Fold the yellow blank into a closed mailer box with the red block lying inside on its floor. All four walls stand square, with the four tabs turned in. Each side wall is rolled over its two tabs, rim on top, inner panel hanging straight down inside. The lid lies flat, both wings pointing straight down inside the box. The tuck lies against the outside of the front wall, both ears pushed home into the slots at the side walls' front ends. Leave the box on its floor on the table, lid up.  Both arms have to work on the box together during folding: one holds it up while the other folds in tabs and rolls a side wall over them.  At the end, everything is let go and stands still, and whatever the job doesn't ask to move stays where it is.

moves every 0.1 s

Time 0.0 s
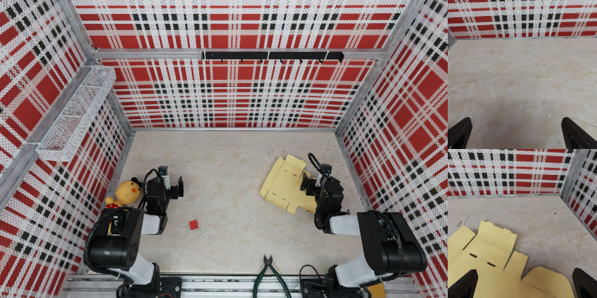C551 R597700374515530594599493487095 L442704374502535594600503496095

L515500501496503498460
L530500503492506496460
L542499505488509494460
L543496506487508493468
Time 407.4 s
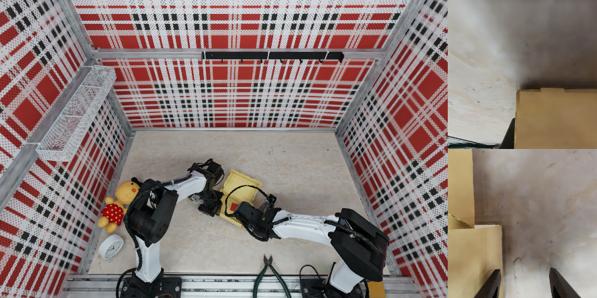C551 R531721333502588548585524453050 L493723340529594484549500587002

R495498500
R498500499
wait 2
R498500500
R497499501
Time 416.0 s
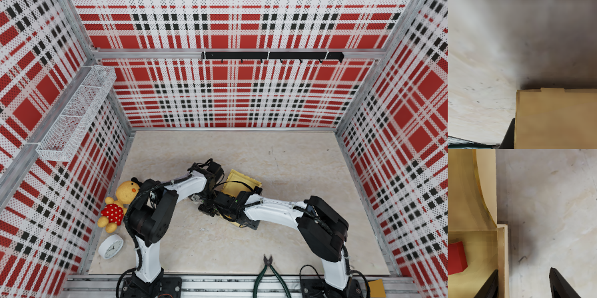C551 R528720335529590532587489452050 L493723340529594484549500587002

R498508501498500498500
R493507504500500501500
R492496505502500503500
R492485505503500506500
R492474505504500508500
R492464505506500511500
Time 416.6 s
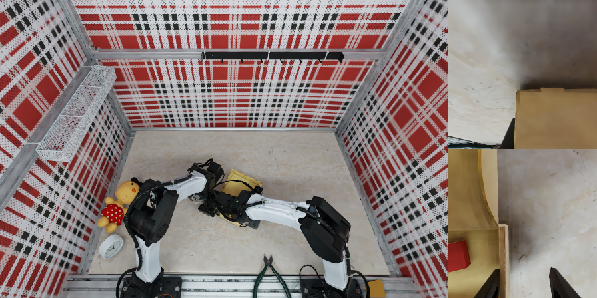C551 R527716336526591534587493452050 L493723340529594484549500587002

R493471504504500509500
R496484503502500505500
R498498501
R498502501
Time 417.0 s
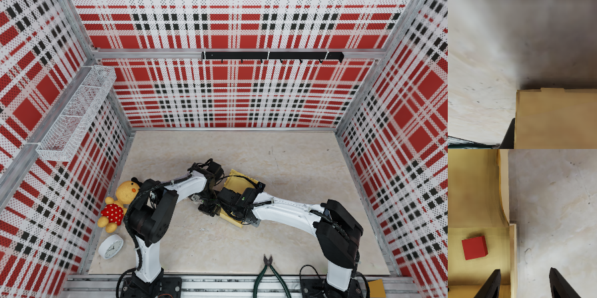C551 R526710336521591537588500452050 L493723340529594484549500587002

R497502501
R497502502
R497502502
R497502501
R497503500
R498504500
R499503500
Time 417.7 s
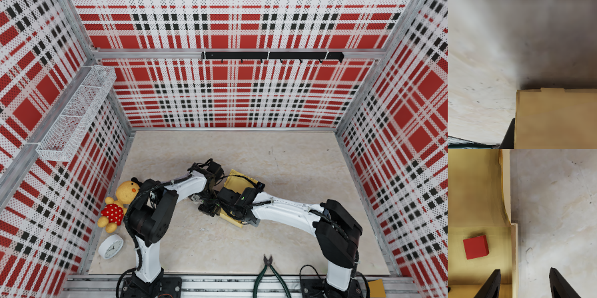C551 R526710336520591537588500452050 L493723340529594484549500587002

R499502500
hold
hold
hold
R503479503500500500476
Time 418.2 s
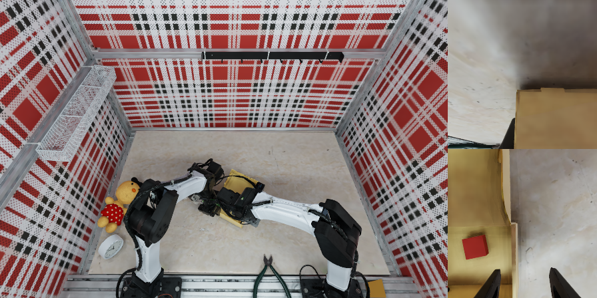C551 R526710336520591536588500452044 L493723340529594484549500587002

R507458506500500500476
R509461511503492499487
R513474513505485498500
R516487513507478497500
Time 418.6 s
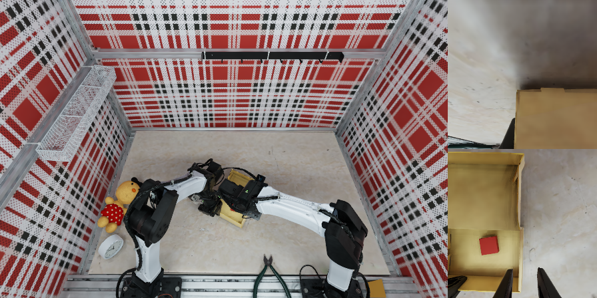C551 R526702339517591539591501458026 L493723340529594484549500587002

R512493517509475497500
R507493521511473498500
R503491525513473499500
R501490526514472500500
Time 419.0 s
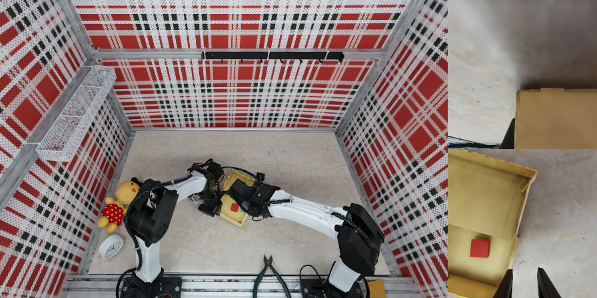C551 R530704343509588546598499482026 L493723340529594484549500587002

R500489527515472501500
R499488527515471501500
R497488526514471502500
R495487524514470502500
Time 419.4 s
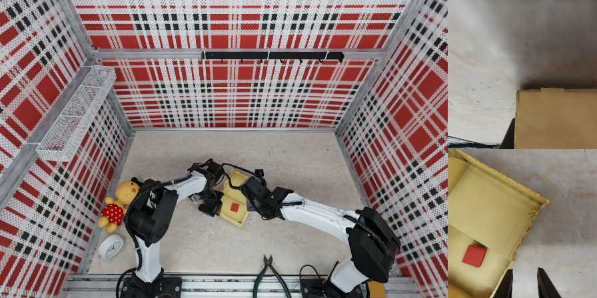C551 R533704349498584554600498507026 L493723340529594484549500587002

R494488523514470503500
R493487523514470503500
R492486523514470504500
R492485523514469504500
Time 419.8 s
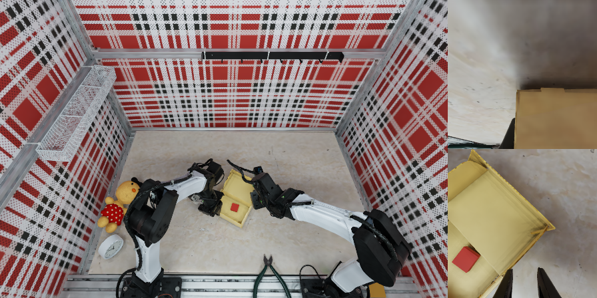C551 R535705355484580557595496532026 L493723340529594484549500587002

R492485521514469504500
R491484520515468504500
R491484519515468504500
R491484519516468504500
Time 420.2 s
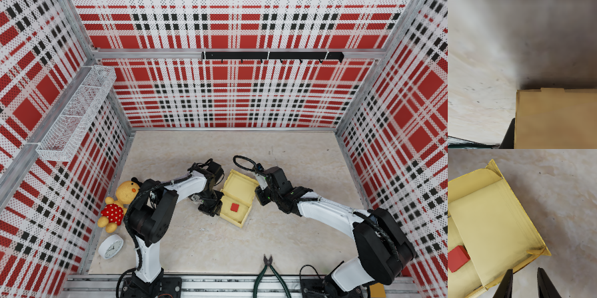C551 R536705361469576557583493555026 L493723340529594484549500587002

R491485518516468503500
R490488511513475503500
R490492509511477502500
R491494508510478502500
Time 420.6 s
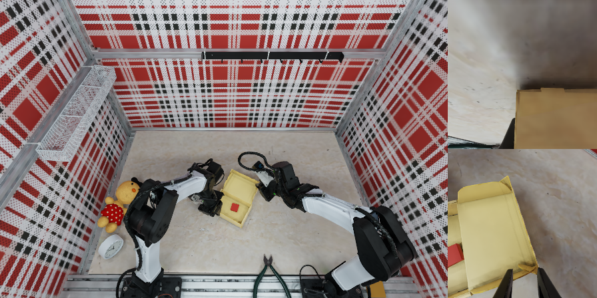C551 R536703365456571555570489571026 L493723340529594484549500587002

R494495510509479503500
R494492508509484503500
R492488508509485504500
R491485510510484504500
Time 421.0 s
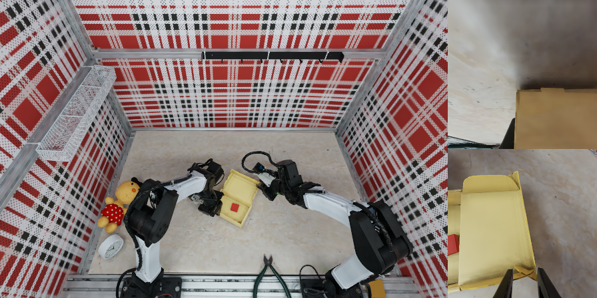C551 R537705367449570550559487580026 L493723340529594484549500587002

R493486513510483504500
R495487514510484504500
R493487509509487504500
R492487505508491504500
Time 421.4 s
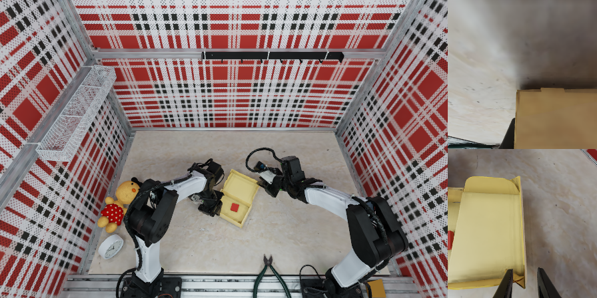C551 R537705369444568546550484585026 L493723340529594484549500587002

R492487503507494504500
R493487504506496504500
R494488504506496503500
R494488504505497503500
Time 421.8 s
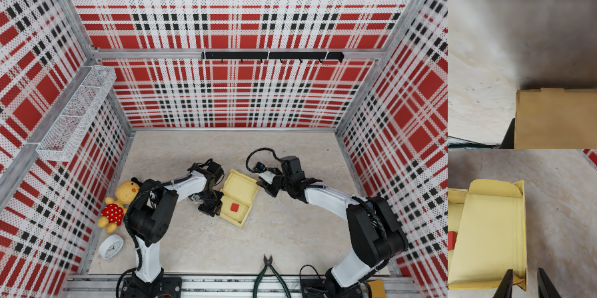C551 R536704369442567546548483586026 L493723340529594484549500587002

R495489504505497503500
R497491503503498502500
R498493502503499502500
R500495502
